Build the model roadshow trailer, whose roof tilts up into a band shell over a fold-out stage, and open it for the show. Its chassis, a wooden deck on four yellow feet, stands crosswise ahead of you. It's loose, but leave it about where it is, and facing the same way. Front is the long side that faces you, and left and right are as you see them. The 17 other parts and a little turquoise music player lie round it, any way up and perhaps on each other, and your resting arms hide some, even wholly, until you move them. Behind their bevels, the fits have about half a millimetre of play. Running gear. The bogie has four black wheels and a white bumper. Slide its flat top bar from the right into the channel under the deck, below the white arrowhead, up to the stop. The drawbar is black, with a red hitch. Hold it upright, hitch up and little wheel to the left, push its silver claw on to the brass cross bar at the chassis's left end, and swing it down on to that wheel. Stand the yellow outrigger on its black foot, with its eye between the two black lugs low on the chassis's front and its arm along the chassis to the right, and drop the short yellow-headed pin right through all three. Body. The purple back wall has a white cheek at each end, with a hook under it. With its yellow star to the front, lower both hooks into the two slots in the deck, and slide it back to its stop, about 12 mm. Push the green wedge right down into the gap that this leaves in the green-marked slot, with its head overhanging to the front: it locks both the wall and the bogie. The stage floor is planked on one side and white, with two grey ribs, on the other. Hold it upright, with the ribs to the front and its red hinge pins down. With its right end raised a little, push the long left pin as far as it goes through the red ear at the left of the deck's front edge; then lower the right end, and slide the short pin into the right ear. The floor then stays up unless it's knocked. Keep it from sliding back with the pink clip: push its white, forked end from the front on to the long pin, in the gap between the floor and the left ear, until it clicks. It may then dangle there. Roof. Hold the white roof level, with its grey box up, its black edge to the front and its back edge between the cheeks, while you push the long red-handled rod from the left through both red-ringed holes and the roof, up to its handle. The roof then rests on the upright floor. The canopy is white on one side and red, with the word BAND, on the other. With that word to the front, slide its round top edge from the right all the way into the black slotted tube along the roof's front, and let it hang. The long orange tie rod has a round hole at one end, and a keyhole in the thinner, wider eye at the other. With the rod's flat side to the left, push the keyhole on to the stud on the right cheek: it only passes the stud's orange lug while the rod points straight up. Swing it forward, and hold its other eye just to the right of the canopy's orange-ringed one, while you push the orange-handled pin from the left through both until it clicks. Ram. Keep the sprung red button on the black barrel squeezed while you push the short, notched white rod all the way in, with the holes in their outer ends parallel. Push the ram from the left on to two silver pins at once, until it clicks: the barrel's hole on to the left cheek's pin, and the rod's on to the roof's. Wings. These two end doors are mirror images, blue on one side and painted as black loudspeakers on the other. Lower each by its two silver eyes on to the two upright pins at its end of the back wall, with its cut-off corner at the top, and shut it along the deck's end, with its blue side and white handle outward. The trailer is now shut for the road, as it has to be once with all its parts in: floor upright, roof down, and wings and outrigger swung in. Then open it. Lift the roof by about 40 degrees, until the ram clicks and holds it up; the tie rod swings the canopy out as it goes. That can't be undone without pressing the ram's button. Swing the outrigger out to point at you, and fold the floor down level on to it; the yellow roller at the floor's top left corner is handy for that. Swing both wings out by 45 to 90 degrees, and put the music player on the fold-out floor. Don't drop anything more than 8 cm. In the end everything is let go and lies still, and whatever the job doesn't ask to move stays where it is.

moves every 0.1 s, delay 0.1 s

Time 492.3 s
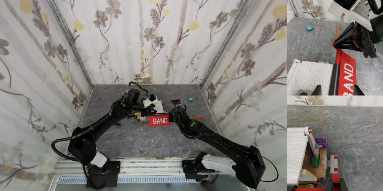C551 R551679359492557582600501509010 L520662352586547517520500402041

R490500500
R489500501
R489500501
R490500501
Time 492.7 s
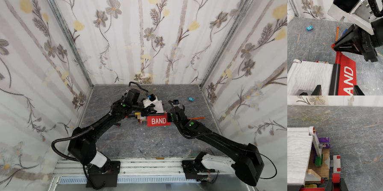C551 R548679359492557582600501509010 L520662352586547517520500402041

R490500501
R490500500
R490500500
R490500501
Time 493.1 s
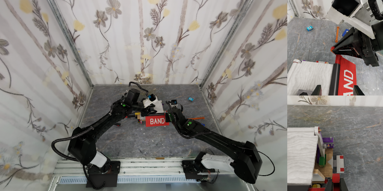C551 R545679359492557582600501509010 L520662352586547517520500402041

R489500501
R489500501
R490500500
R491500500
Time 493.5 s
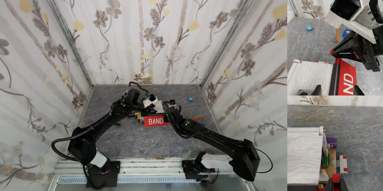C551 R543679359492557582600501509010 L520662352586547517520500402041

R493500501
R495500501
R496500501
R496500501
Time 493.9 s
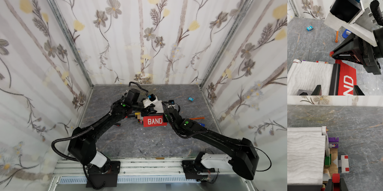C551 R542679358492557582600501509010 L520662352586547517520500402041

R496500501
R497500501
R497500502
R497500501
R498500501
R498500501
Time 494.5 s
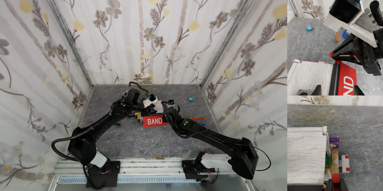C551 R541679358492557582600501509010 L520662352586547517520500402041

R498500501
hold
hold
hold
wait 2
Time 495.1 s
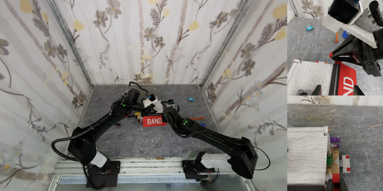C551 R541679359492558581600500509010 L520662352586547517520500402041

hold
R500501500503500500491
R500501499506500500491
R499500498512501501491
R498499497518501502491
R499499496522501502491
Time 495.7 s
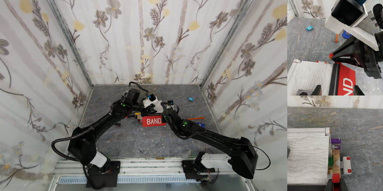C551 R540679358492553585600501509010 L520662352586547517520500402041

R498498497523500502491
R497498497522500501491
R497498497520500501491
R496498498514500501491
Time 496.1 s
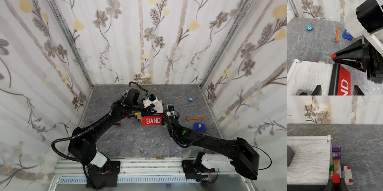C551 R539679357492532594600501508010 L520662352586547517520500402041

R496499498509499500491
R500500500500500500491
R500500500500500500491
hold
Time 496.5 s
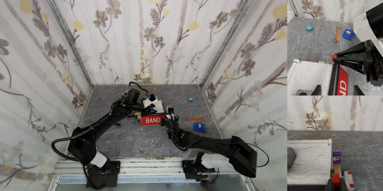C551 R539678357493525597600500507010 L520662352586547517520500402041

R500500499
hold
R500500499500499500524
R500500499500499500524
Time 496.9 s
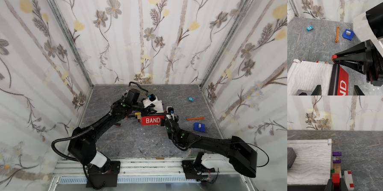C551 R539678357494525597600500506012 L520662352586547517520500402041

R500500499500499500519
R492501498499495502500
R494500498500497501500
R496501498
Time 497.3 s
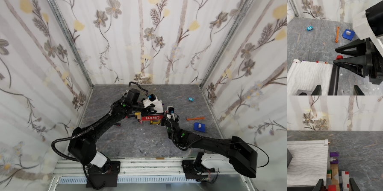C551 R540678357495525597600500505033 L520662352586547517520500402041

R497501498
R498500497
R498500494
R499498489
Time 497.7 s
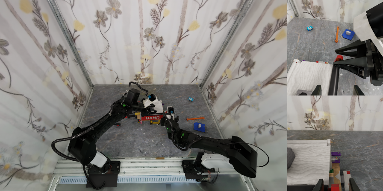C551 R539678357494525597600500506033 L520662352586547517520500402041

R502497486
R505496485
R508496488
R509499490
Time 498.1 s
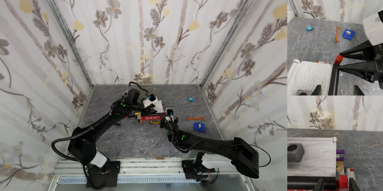C551 R537677353490525596600500510033 L520662352586547517520500402041

R509500490
R509500489
R510499489
R510499491
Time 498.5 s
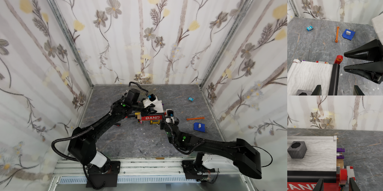C551 R537676350490525596599500510033 L520662352586547517520500402041

R510501494
R509502496
R509502497
R508502498
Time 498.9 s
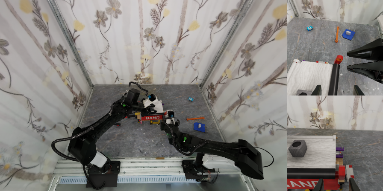C551 R538676349491526596600500509033 L520662352586547517520500402041

R508501498
R508501498
R507501498
R507501498
R507501498
R507501498
R507501498
R507502498
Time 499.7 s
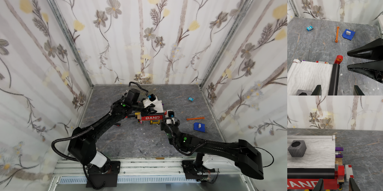C551 R538676349492525596600500508033 L520662352586547517520500402041

R505502498
R503501499
hold
hold
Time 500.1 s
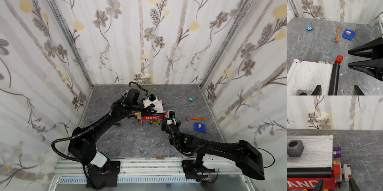C551 R539676348493525597600500507033 L520662352586547517520500402041

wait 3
R503488500496490504490 L479507502500496501500
R505473500493480507490 L458514505499493503500
R511465505490469511488 L435521506499489504500
R509468508488460511493 L425519506500488504500
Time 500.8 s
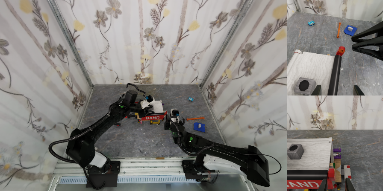C551 R546669350483527595598510515020 L510667354583550523528498404041

R501483509486453509490 L424521501500489504500
R491496505485446508493 L426523498499491504500
R482520501485443510493 L426525497498492504500
R479537499487443513500 L427526496497492504500
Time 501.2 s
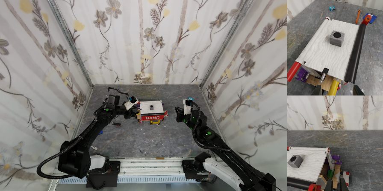C551 R554664356461533586592521534009 L486673356576554536543500410041

R472543494492452513493 L433525494497494504500
R464540488499461512500 L439523492498495503500
R461519483505472509500 L465514490
R468489491512482507500 L487509489498503499500
